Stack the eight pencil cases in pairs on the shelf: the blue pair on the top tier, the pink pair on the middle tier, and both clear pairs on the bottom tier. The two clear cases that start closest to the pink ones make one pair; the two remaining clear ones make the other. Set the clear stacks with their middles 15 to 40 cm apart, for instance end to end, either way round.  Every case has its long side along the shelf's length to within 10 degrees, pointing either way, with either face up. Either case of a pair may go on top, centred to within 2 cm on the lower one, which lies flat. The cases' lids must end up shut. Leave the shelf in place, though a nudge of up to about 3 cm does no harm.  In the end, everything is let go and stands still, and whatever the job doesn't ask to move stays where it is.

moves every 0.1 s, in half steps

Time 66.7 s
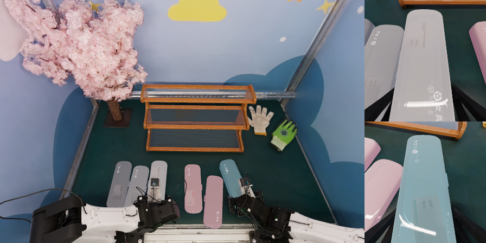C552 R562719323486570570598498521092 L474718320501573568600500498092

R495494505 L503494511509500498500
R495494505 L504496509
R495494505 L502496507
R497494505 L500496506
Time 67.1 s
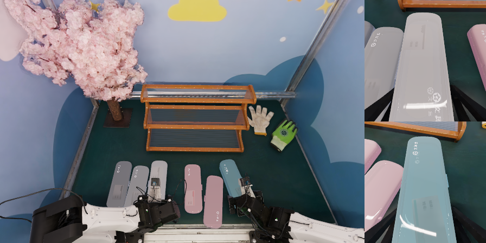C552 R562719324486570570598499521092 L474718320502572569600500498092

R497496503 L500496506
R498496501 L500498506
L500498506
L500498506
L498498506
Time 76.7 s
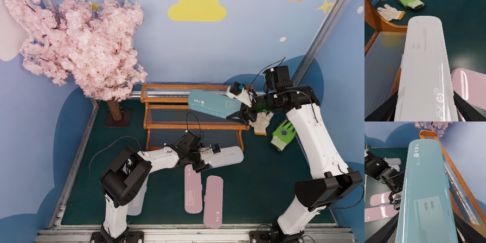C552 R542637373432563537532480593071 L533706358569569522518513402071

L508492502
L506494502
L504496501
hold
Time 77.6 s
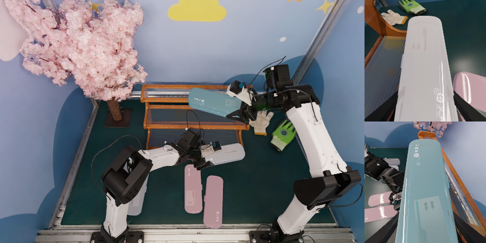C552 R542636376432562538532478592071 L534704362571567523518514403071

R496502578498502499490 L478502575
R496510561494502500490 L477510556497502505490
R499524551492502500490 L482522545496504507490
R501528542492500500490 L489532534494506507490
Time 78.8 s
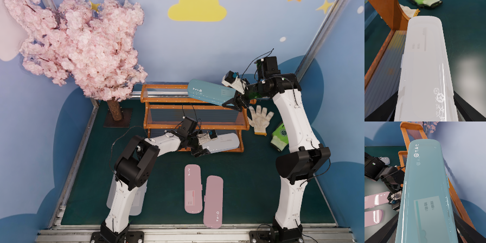C552 R542643395432563538533480592071 L533710379570567523518514403071

R499524512 L511512499
R497516510 L506510500
R498512508 L509508498
R498512508 L513504497
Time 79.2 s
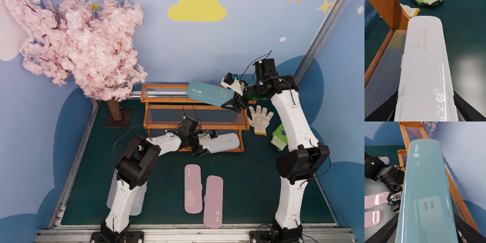C552 R542645396431562537532480593071 L534711380570567523518514403071

R501512504 L513502497
R503510503 L509504496
R503510503 L505506495
R501510502 L501506496
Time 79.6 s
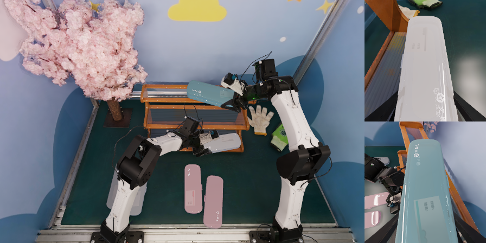C552 R542645396431562538532480593071 L535710380571567522517515403071

R503510503 L501508498
R503512503 L501506496
R503510503 L501506498
R501510502 L501506498
R503512503 L501506496
R503510503 L501506496
R501510502 L501506496
R501510502 L501506496
R503510503 L501506496
R503512503 L501506498
R503506503497502495523 L501504498497498503522
R501500502497502495523 L500500500499498504522
R501496502497502497520 L498498499499498504520
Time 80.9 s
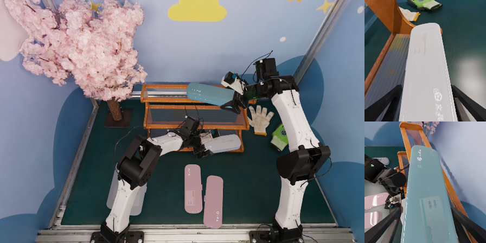C552 R542643397430560539532478592091 L536709381571566523517515403091

R504504501495502497500 L495504495
R507518504491504496500 L488508497499498504500
R512524509490504497500 L483506502504498501500
R520520520494506500500 L474502512513500499500
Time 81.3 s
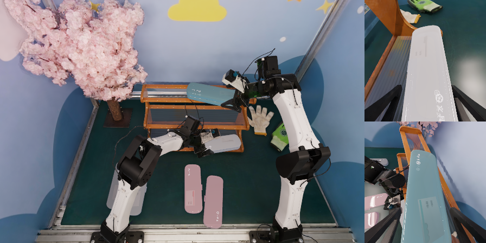C552 R542641397431560540533476591092 L537708381572565524517517403092

R526516528497508503500 L467500516521500497500
R528512534498508506500 L460498518526502495500
R523512537500506506500 L458488524531502494500
R515516531497504505500 L469476523527502493500
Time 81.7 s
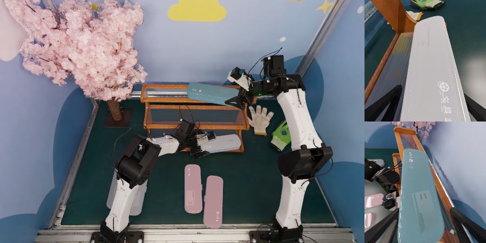C552 R547640400430557544536475590092 L532712384573561529517525405092

R511518528497504505500 L481468516524502494500
R510514525498504506500 L487466509520504495500
R512510524499506504500 L484472504516502496500
R512514524497506505500 L482474504514502495500
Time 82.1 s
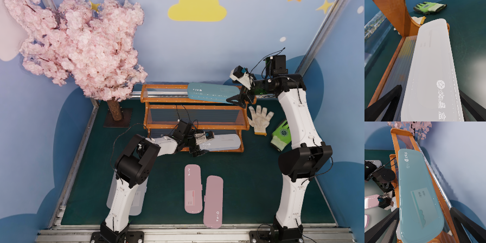C552 R549640403429554546537473589092 L532711386575557533517532407092

R509516519495506503500 L481476501511500497500
R509518519495506505500 L483476502509500498500
R509522521495506505500 L483478502506500500500
R509522519493506502500 L483478502
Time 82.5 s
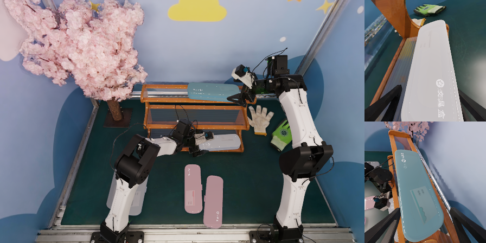C552 R550640405428552547539473588092 L532710386576555533516533407092

R507518514494506500500 L483478502
R503516511494504500500 L483478502
R504516509494504500500 L483478502
R504516509494504500500 L485482500
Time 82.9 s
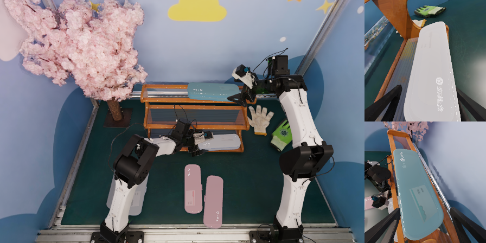C552 R550640405429551547539473588092 L530708386577554534516535408092

R502516509494504500500 L490488499
R502516509494504500500 L497502495
R502518509494504500500 L500510494
R502518509492504500500 L500510494
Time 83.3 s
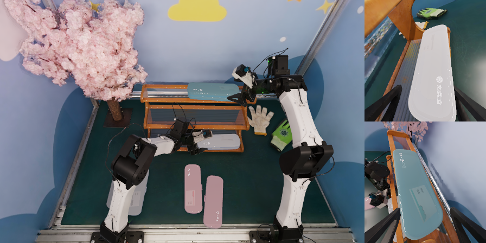C552 R550640406428551548539472588092 L529706387577554535517536408092

R502518507492504500500 L500510494
R502518507492504500500 L500510494
R502518507492504500500 L500510494
R502518507492504500500 L500510494
R502518507492504500500 L500510494
R502518507492504500500 L501506496
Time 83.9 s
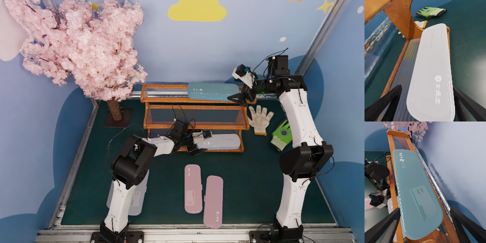C552 R550640406428551548539473588092 L529707386577554535517535408092

R502518507492504500500 L502504499
R503516505494504500500
R503510503
R502506501
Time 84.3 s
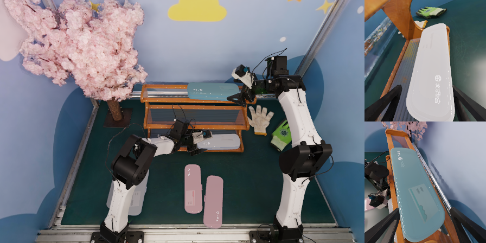C552 R550641406429552547540475588092 L529707386577554535517535408092

R502506501
R502506501
R502506501
R502506501
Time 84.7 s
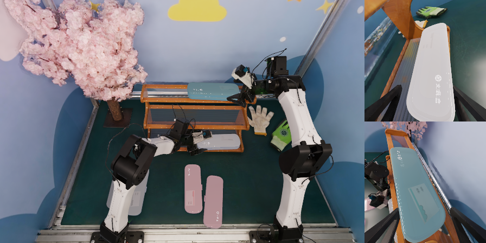C552 R550642407429552547540476588092 L529707386576554535517535408092

hold
hold
hold
hold
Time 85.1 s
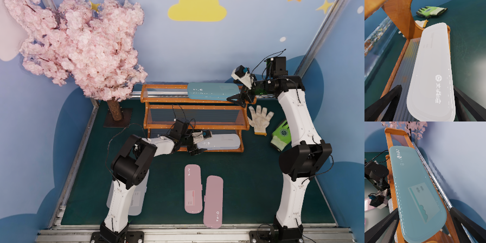C552 R550642407429552547541476588092 L529707386576554535517536408092

R502496501
R502494501
R502494499
R508492494 L490502497
R515490490 L481502493
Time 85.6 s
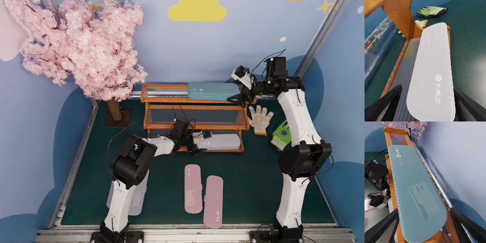C552 R551643407429553547541477588092 L529707386576555535517535408092

R529486477 L467502485
R538476465 L452502479
R535470445 L445494473
R525466428504494499500 L450484470
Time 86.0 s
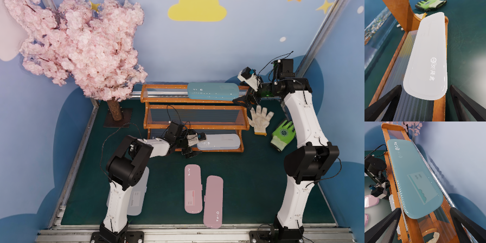C552 R557643404431554549544478587092 L521710383574557535518534408092

R504466408504494499500 L470476449505504495500
R492466397506494502500 L487474432505506495500
R490472421506494502500 L498476446505506495500
R483480431508502502500 L499478450503500495500
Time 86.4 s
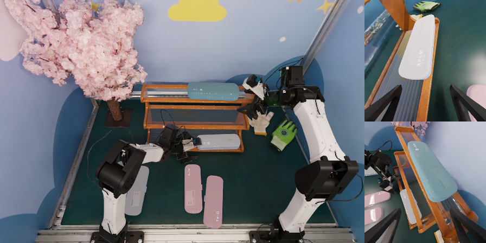C552 R558641390431554548544478587092 L517707375574557535518534408092

R478496434505510503500 L494484451499496496500
R478514426499516504500 L488490445494492498500
R476504427501522502500 L477490453492484500500
R478498434505526503500 L470492459487478503500
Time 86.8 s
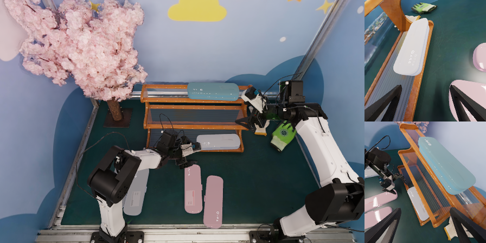C552 R555645377435556551551482584092 L515706368573558537521533408092

R481508433503530505500 L459500458482472504500
R482516435501534504500 L455504459478470506500
R483518440499536504500 L452512454475470508500
R484520442499536504500 L450516454473468509500
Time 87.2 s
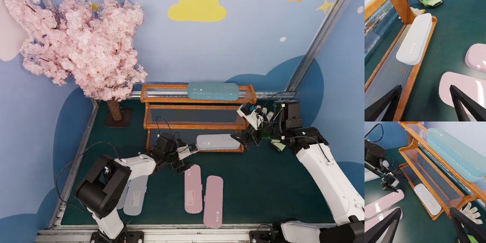C552 R551651363442557558561484577092 L509704362566562542532527409092

R488524445499538504500 L449520449473468509500
R490528444498540506500 L447522449471468509500
R492528444498540506500 L445522448471468509500
R493530447498542506500 L445522448471468509500
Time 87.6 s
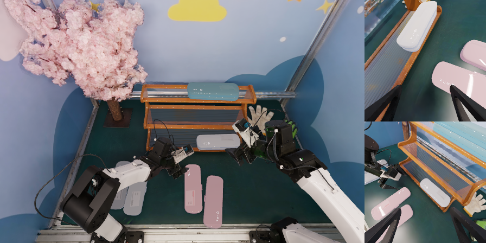C552 R547658350450559564572487568092 L502703356558569544544519412092

R494532451498544506500 L446524446470468511500
R494536451497546505500 L446524446470468511500
R498538454497548505500 L444526446470468511500
R502538455497550505500 L443528443470468511500
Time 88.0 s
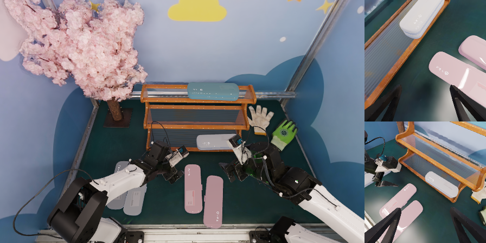C552 R543666339459561568581490558092 L495703350549575544556512418092

R504542453497550505500 L443528443470468513500
R513526474499542504500 L458528456477476510500
R517532474499542504500 L456526455477476510500
R516538469499546504500 L453528452475474510500
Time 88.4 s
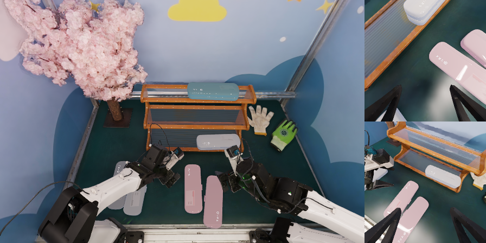C552 R541672332468562572589494545092 L489704345542580542565507424092

R503554449496544501500 L446526444472472511500
R510540470498536499500 L458522456477478508500
R517538475500540500500 L456524453477478510500
R516546471500542500500 L451528450474474512500
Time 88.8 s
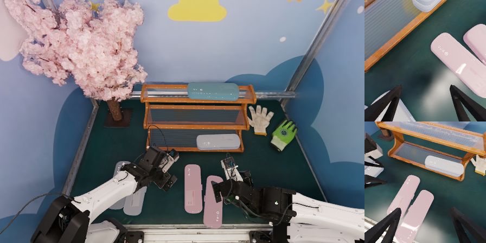C552 R538680324478565573594496533092 L484704340536585539572502431092

R505552452499542502500 L444526444472472511500
R510538470500534500500 L456524453479478511500
R513534473502538501500 L455526453477476510500
R510532472503540505500 L449526449474474512500
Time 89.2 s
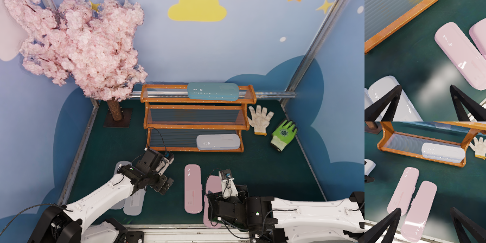C552 R537690317489568572598496519092 L479704335529589536579499438092

R497546458501538502500 L444524444472470511500
R501524473503530503500 L454522455479478511500
R498520475505532505500 L453524452478476513500
R495524472505534505500 L447524449476474512500
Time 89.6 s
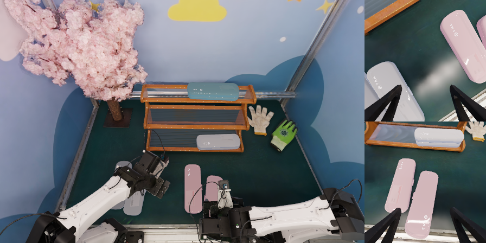C552 R535698311498571571600498504092 L474704330524592531584496446092

R488542460504534501500 L441522443474470514500
R494546461502534501500 L431522434469464515500
R497540464499532502500 L421524425462458517500
R502518478499522502500 L414524419460454518500
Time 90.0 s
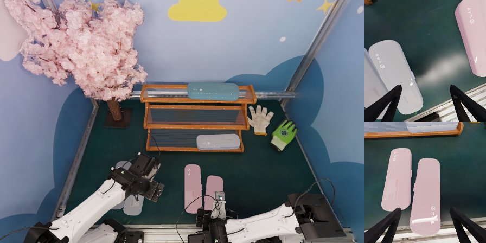C552 R532708304507572569599500489092 L466704323516596524592494461092

R507500489502512499500 L418522418460456518500
R511490497503506495500 L435520431467468516500
R511486499504502491500 L444520438469472515500
R511486499505498489500 L449518443474476514500
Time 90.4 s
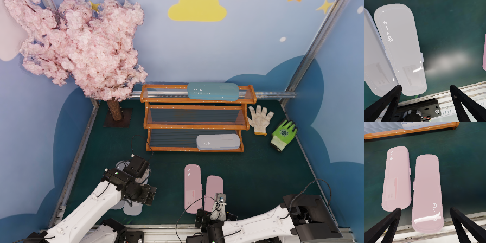C552 R532708304508573568599504484092 L458705316509599514597495477092

R513488499506498487500 L452516446476476512500
R515488500506496487500 L458514449478480513500
R514488502506496487500 L463516453478482513500
R514488502504496485500 L469516461480488511500
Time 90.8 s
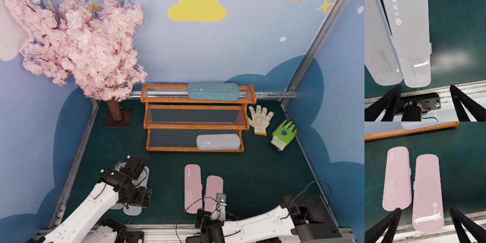C552 R531708303508573568598505483092 L454705312505600508599496485092

R514488502504496485500 L472516464483488510500
R514488502504496485500 L472514466483488508500
R514488502506496485500 L472514464483488508500
R514488502506496485500 L470514463483488510500
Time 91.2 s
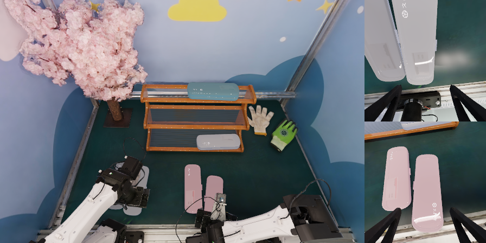C552 R532708303509573568599504483092 L452705311504600506599497490092

R512490501506496487500 L475514462483490510500
R512490503505496489500 L478514467485492509500
R510490503505496489500 L481514470488494507500
R510490503505496489500 L482514473488494507500
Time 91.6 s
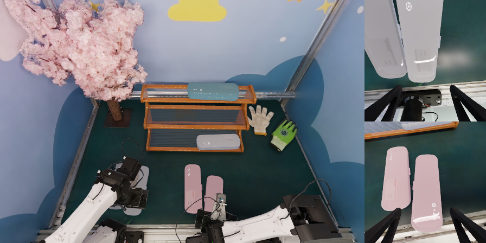C552 R532708303509572568599503483092 L451705309503600504600497492092

R510490503505496489500 L484514475488496507500
R510490503505496489500 L485514477488496507500
R510490503505496489500 L485514477488496507500
R510492503504496491500 L487514478490496508500
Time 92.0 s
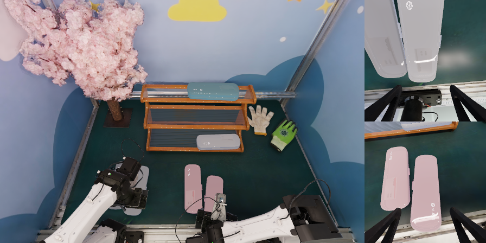C552 R532708303510572569599501484092 L451705309503600504600497493092

R507494504504498493500 L488514476490496508500
R503494503503498495500 L485514477490496508500
R501494504 L485514477490496508500
R501496504 L485512477490496506500
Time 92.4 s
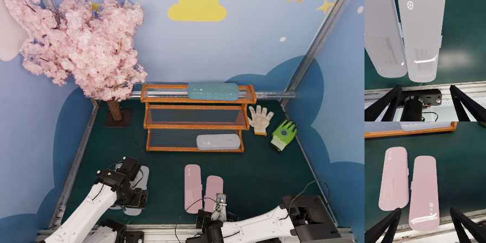C552 R533707303511572569599500484092 L451705309503600504600497493092

R501496504 L487512478488498505500
R501496504 L488514476488498505500
R501496504 L488514476488498505500
R501496504 L488514476488498505500
R501496504 L488514476488498505500
R501496504 L488514476488498505500
L488514476488498505500
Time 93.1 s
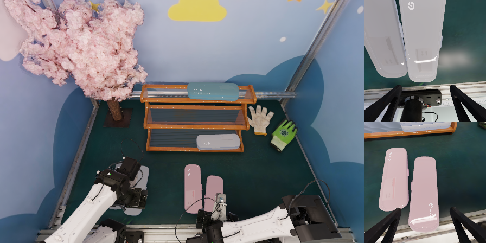C552 R533707303512571569599499485092 L450706309503600504600497494092

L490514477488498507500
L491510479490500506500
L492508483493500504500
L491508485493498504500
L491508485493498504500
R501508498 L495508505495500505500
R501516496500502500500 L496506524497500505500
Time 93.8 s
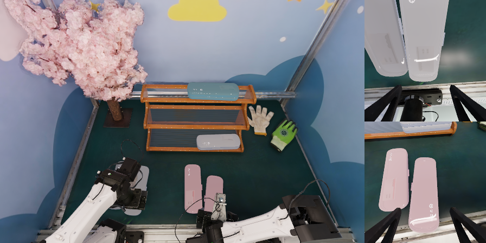C552 R533707304512571570599499485092 L450706308502600502600498494092

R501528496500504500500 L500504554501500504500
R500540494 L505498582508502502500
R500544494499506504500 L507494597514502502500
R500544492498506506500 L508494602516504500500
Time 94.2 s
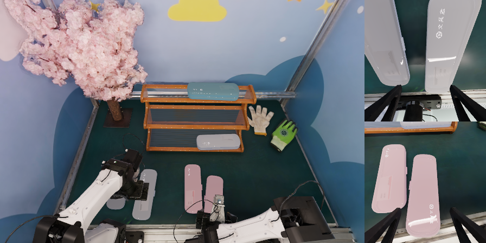C552 R533711303514570570599496484092 L451707318501600500600499495092

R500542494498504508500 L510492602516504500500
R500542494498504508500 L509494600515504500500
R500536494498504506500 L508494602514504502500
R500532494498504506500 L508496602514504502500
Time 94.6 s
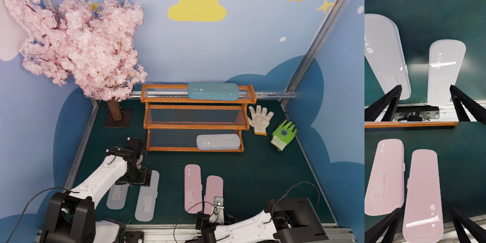C552 R533715303514570570599497484092 L452707332501600506600499493092

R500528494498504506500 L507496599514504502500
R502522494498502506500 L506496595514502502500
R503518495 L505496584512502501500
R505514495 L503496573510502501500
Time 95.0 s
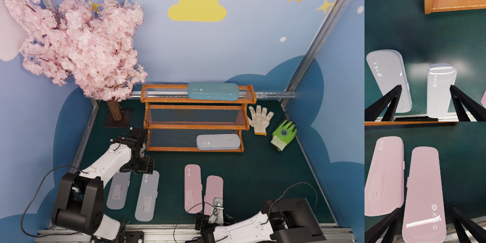C552 R533717303513570570599498484092 L454706346502599511600499492092

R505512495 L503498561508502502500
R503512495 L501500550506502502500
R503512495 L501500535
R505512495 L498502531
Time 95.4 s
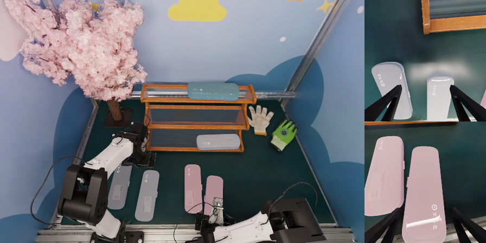C552 R533717303513570570599498484092 L455706352502599514600499491092

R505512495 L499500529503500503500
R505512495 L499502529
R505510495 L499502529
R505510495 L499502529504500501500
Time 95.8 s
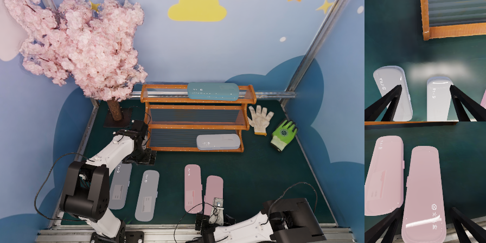C552 R533717303513570570599498484092 L455706355502599514600499491092

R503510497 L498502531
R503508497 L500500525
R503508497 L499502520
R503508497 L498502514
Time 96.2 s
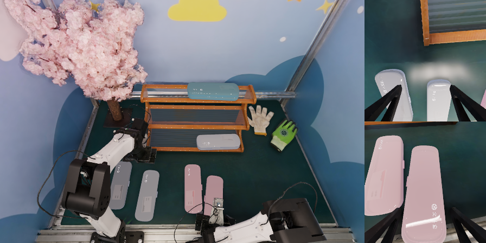C552 R533717303513570570599498484092 L455706357502599515600499491092

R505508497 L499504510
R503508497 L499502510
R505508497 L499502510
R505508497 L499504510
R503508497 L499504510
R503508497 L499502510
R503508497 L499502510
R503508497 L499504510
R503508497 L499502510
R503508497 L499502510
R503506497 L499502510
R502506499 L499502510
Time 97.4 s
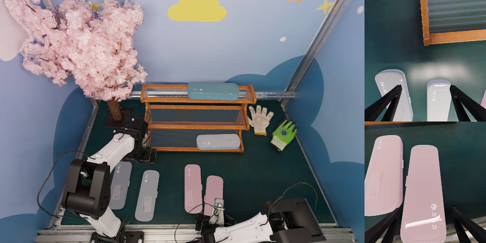C552 R533718303513570570599499483092 L455706357502599515600499491092

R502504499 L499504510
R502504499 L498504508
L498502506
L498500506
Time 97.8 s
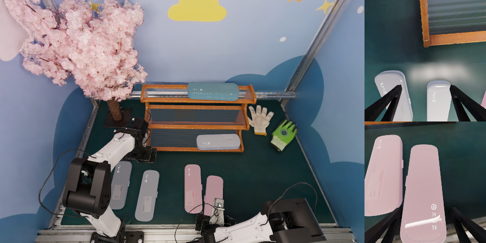C552 R533718303513570570599499483092 L455706358502599515600499491092

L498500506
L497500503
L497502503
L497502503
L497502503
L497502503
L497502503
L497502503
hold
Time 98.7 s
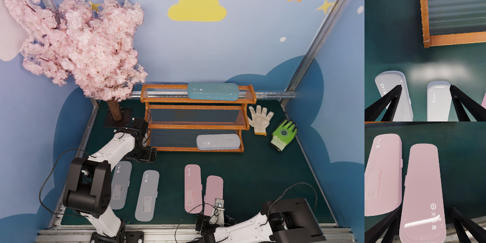C552 R533718303513571570599499483092 L455706358502599515600499491092

hold
hold
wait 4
R500500500500502500460 L503500480506500500500
R500500500500500500460 L506500460510500501500
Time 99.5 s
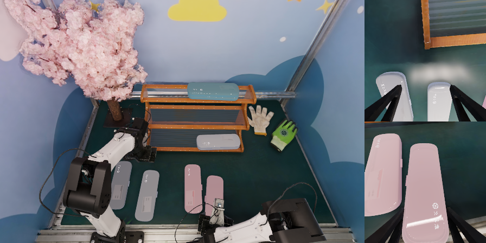C552 R533718303513571570598499483072 L454707358501599517600500491092

R500500500500500500460 L513500429515500500500
R498500499500500500460 L516494415521498497500
R500500500500500500460 L520492416524498496500
R500490500500500500460 L517496420524496496500
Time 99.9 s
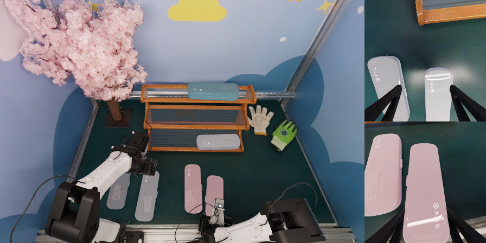C552 R534718303513570570598499483071 L457706344502597525599501489092

R500482500 L517500422524494496500
R500474500 L513502419524492496500
R498456501 L512504416522492495500
R493440504 L510504416522490495500
